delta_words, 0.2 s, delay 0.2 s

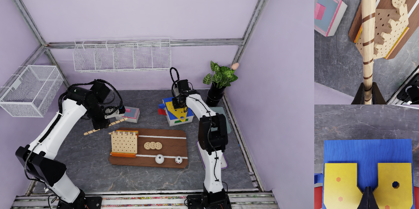R 127 788 650, -12 86 49, 97 1 22, 0. L -249 652 411, 6 99 13, 40 10 -91, 11. Camera 881, -1 77 64, 100 1 0

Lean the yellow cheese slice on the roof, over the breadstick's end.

R right 1 down 5 near 3 tipnear 1 L right 48 away 1 cw 21 close 11
